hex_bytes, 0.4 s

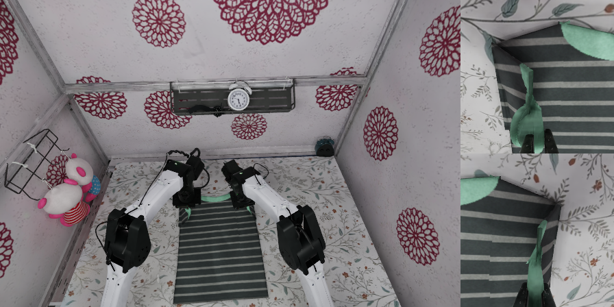R 49 816 507, 12 95 28, 96 -18 20, 11. L -177 816 491, -5 99 9, 99 5 10, 11. Camera 887, -1 72 69, 100 2 0

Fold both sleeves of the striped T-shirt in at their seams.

7F47E88157FE8027F2FFF7F382181C7E4800815FFF
